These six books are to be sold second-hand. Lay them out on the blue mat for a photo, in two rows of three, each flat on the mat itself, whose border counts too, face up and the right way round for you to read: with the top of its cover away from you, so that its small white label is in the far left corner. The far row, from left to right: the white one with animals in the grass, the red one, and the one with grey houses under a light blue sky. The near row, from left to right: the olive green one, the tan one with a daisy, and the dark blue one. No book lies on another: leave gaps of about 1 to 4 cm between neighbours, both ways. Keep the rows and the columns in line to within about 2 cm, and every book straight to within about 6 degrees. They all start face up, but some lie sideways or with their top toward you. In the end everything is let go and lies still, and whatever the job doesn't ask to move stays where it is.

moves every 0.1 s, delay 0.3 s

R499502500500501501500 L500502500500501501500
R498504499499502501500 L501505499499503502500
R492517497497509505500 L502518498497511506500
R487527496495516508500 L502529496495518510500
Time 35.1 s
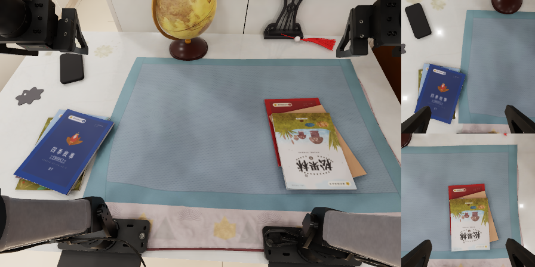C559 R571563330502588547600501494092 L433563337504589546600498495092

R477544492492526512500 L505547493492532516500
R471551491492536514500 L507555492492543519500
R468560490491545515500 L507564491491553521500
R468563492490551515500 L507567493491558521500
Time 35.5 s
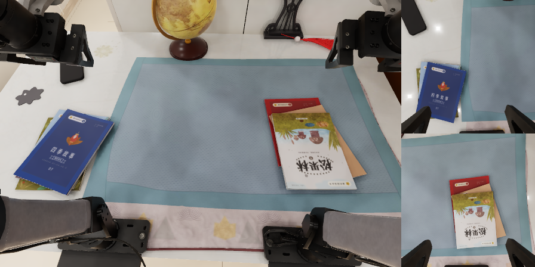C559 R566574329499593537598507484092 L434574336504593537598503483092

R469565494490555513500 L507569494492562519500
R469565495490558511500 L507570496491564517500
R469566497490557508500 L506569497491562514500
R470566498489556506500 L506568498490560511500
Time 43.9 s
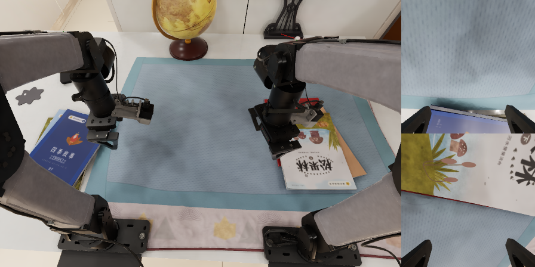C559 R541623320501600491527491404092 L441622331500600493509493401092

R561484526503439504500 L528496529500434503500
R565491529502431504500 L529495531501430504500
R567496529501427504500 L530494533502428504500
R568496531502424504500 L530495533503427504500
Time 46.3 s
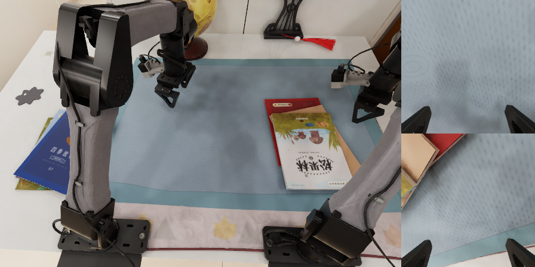C559 R613632348496599491556510582092 L480630365497600493538508592092

R510505507504499499500 L504507506502498499500
R510505506504499499500 L504507506
R508505505503499500500 L503507505
R505503504 L503506504
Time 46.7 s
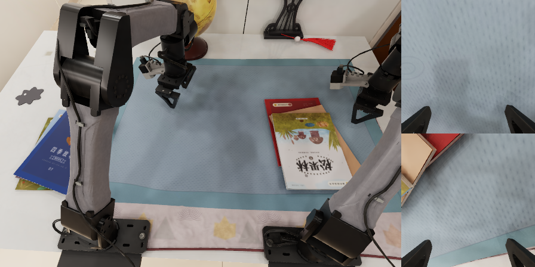C559 R613632348496600491556509582092 L480630366497600493538507592092

R502501504 L502505503
R500499504 L501503501
R499497504
R499497504
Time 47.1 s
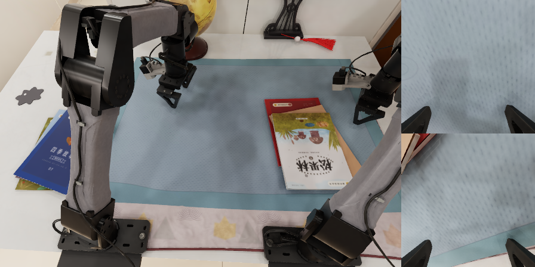C559 R615634348497600493556508583092 L480632367498600495536506593092

R499497503
R499497503
R499498502
hold
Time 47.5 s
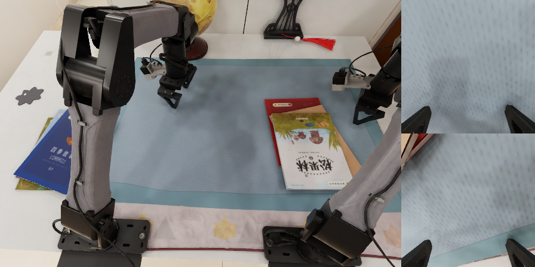C559 R615634349497600493555507583092 L480632367498600495536506593092

hold
hold
hold
R499502499 L500501500
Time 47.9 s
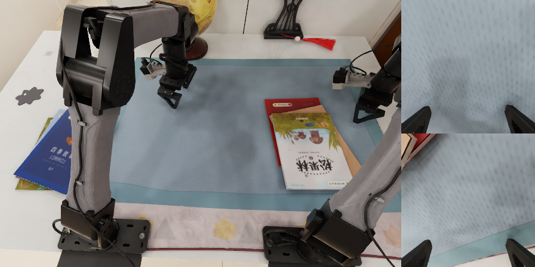C559 R615634349497600494555507583092 L480632367498600495536506593092

R499504499 L500503500
R499506499 L500504500
R499507499 L500505501
R499509499 L501506502
R499511498 L501507502
R498511497 L501506502
R497510497 L501505502
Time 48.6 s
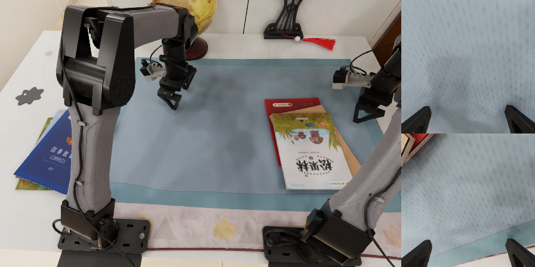C559 R616634350497600495555506583092 L480633367497600494536506593092

R497510496 L501505502
R497509495 L501505502
R497509495 L501505502
R497509495 L501505502
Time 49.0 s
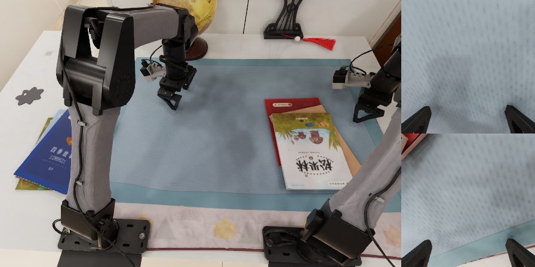C559 R616634350497600496555505583092 L480633367497600494536506593092

R497507496 L501505502
R498505498 L501505502
R498504498 L501505502
R498505498 L501505502
R498505498 L501505502
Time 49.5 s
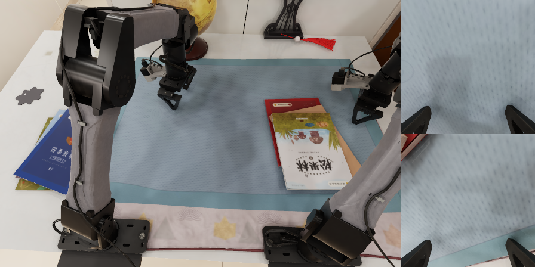C559 R616635350497600495555506583092 L480633367497600494536506593092

R498505498 L501505502
R498505498 L501505502
R498505498 L501505502
R498505498 L501505502
R498504498 L501505502
R499504497 L501505502
R499505497501500499500 L501505502502500499500
R498505498503500498500 L501506502504500498500
R498505498504500497500 L501506501506500497500
R499505498504500497500 L501505502507500497500
R499504498504500497500 L501505502506500498500
R499504498504500497500 L500504502506500498500
R498505498503500498500 L500503502504500498500
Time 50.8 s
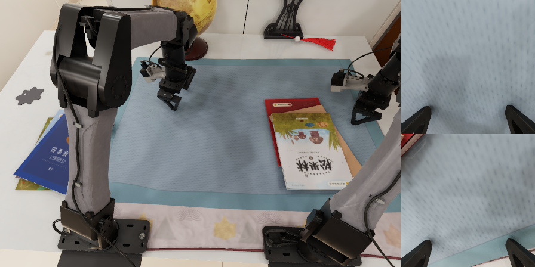C559 R616636350500600500556500583092 L480634366500600499536501593092

R498505498 L501504502
R498506498 L501504502
R499506498 L500504500
R498506497 L500504500
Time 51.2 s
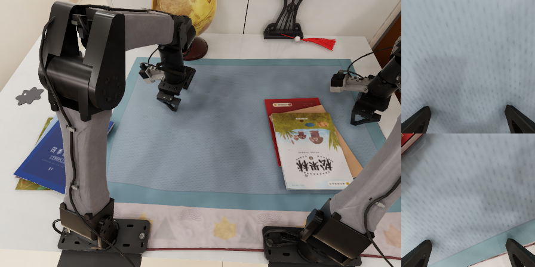C559 R616635350503600504556495583092 L480634366501600503536497593092

R498506497 L500504500
R498506497 L500504500
R498506497 L500504500
R498506497 L500504500
R498506497 L500504500
R498506497 L500504500
R498506497 L500504500
R498506497 L500504500
R498503497 L500501500
R498500497 L500497500
R498493498 L500490500
R498486498 L500483501
R498478498 L500478502
R499470498 L500473502
R499460498 L500466500
R499453499 L499461499
R496452491500498500500 L495458490
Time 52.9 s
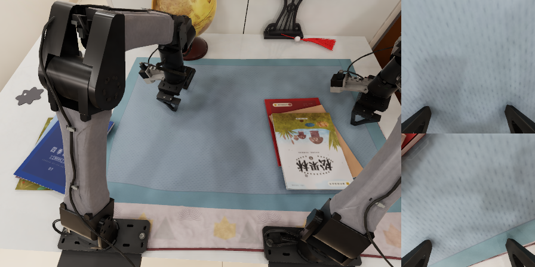C559 R615634349502600503556496583092 L480633366501600503536497593092

R493451485499497500500 L492455482
R487454473499494500500 L487458471501499500469
R485454465501491499500 L483464460501499500469
R481461455501488499500 L480468454500499500460
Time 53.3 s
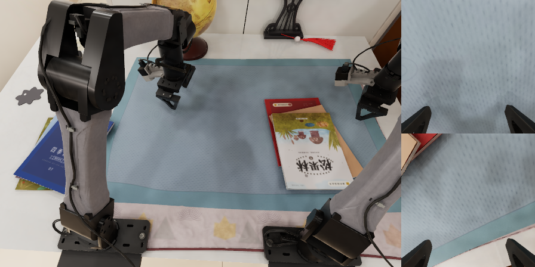C559 R615629349501600501555499583092 L480629365501600502536498593092

R480470448500487499500 L480470453500499500470
R481477448500486499500 L482464458502499499460
R482480451501485499500 L482461460502499499472
R485480456503485497500 L484462464502499499479
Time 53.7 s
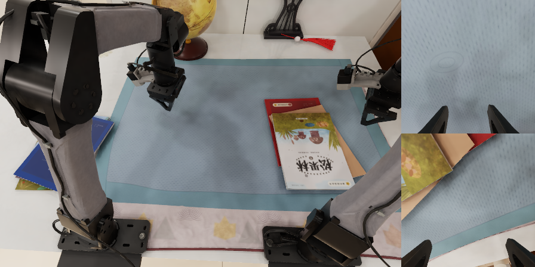C559 R609622337500600499547501588092 L474624351500600499536501593035

R487480459504484497500 L484467466501499500493
R489486465505485496500 L487475474
R491492469505487496500 L490480480
R495502479504490496500 L493483487
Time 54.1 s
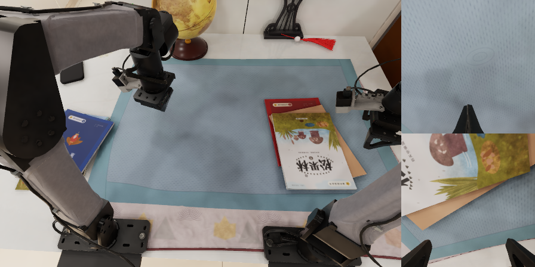C559 R601621320497600495535505593092 L470616342501600502536498593000

R499509488505492496500 L494485489
R504513498505495496500 L495485491
R507513503506497495500 L495484491
R509508507506498495500 L495484492
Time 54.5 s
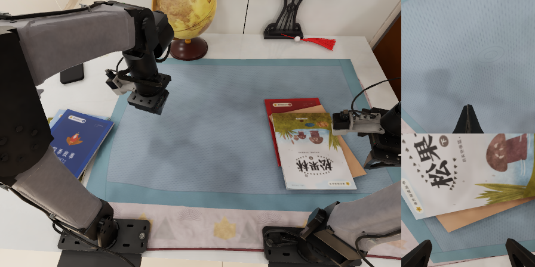C559 R596624310496600495526506596092 L469615339500600501536499593000

R509506506505499495500 L495484492
R508502505504499496500 L496486493
R507501504503500497500 L497492496
R506498503502500498500 L499497499
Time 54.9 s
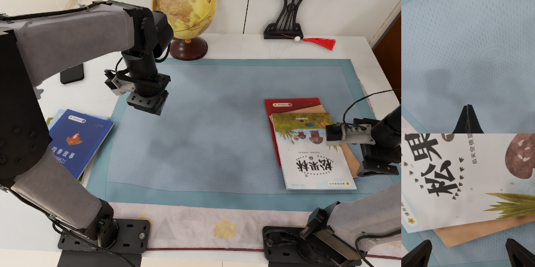C559 R596630309498600497524504597092 L468613337500600501536498593000

R505496502
R504495501 L501499503
R504495500 L501499503
R504495500 L501499503
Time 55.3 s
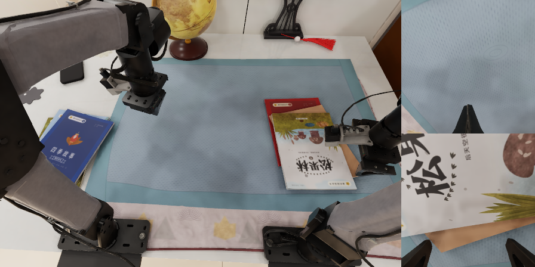C559 R597632310499600498523502597092 L467612336500600501536499593000

R504495500 L501499503
R503495501 L501499503
R502495502 L501499503
R502495502 L502499503
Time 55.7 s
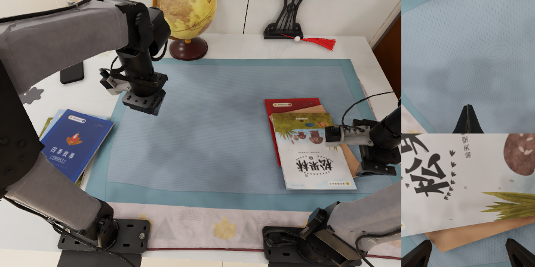C559 R597632310499600498524502597092 L467612336500600501536499593000

R502495502 L501499503
R502495502 L501500502
R502495502
R502496502
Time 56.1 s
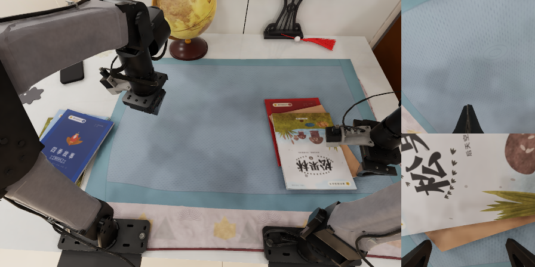C559 R597632310499600498524502597092 L468611336500600501535499593000

R501496501
R501498501
hold
hold
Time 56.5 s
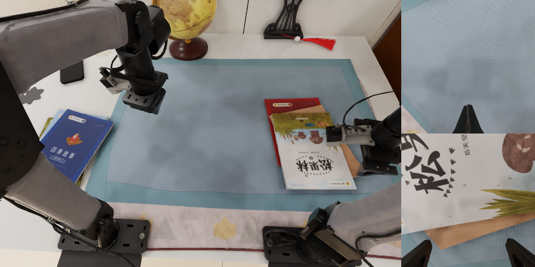C559 R598631310500600499524501597092 L468611336500600501535499594000

hold
hold
hold
hold
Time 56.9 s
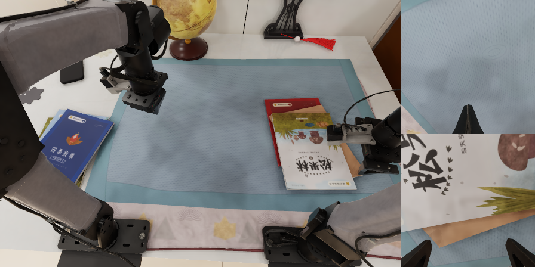C559 R598630311500600500524500597092 L468611336500600502535498594000

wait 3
R499503499
R499506499
R499506499
R499506499
R499506499
R499506499
R499506499
R499505499
R499505499
R499504499
R499503499
R499502499
hold
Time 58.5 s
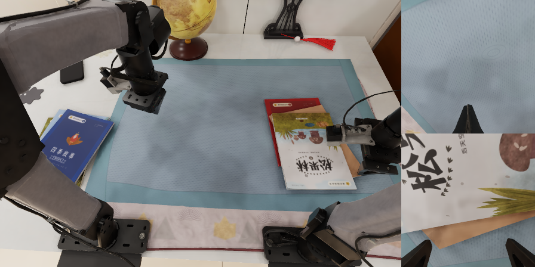C559 R598631311500600500524500597092 L468611336500600502535498594000

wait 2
R498500499500499500500
R496500500500498500500
R493500500500497500500
R492499501501496499500
R491498501501496499500
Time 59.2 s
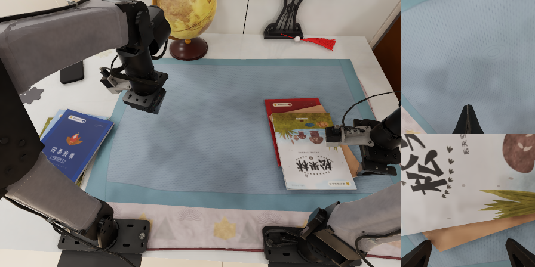C559 R597632310500600499524501597092 L468611336500600502535498594000

R491496502502495499500
R489495501502495499500
R486495500502495500500
R481495499501493501500
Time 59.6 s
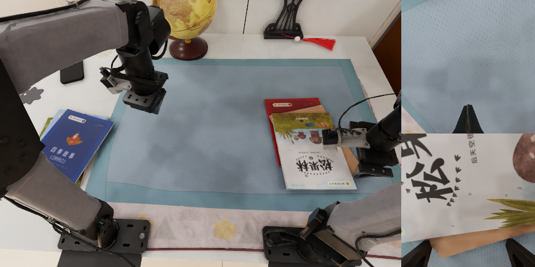C559 R596633310500600498522502598092 L468611336500600502535498594000

R477496498501492502500
R471496497500492502500
R469497496500492503500
R468497496500496503500
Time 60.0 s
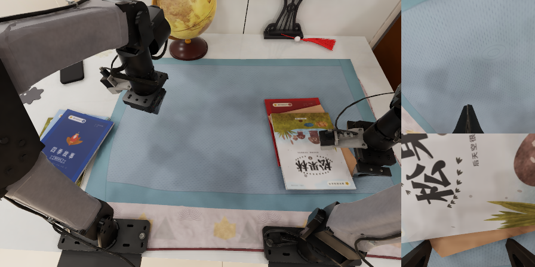C559 R594633310503600499518500598092 L468611336500600502535498594000

R469497495500500503500
R469497494501504504500
R470497494501505504500
R471497494501506504500
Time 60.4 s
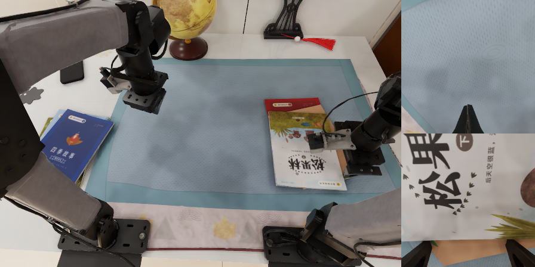C559 R587633310504600500511500599092 L468611336500600502535498594000

R471497495500507505500
R472497495501507505500
R472496495501507505500
R471497494501507505500
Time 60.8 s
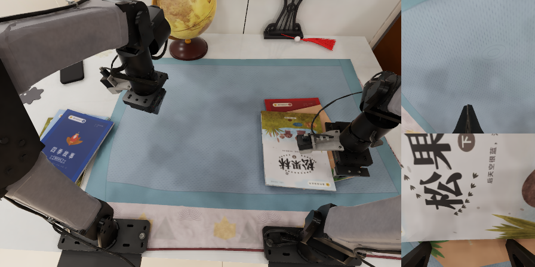C559 R581633310505600500513499599092 L468611336500600502535498594000

R470498495501507505500
R469498494500508506500
R468499494500509506500
R467499494499509506500
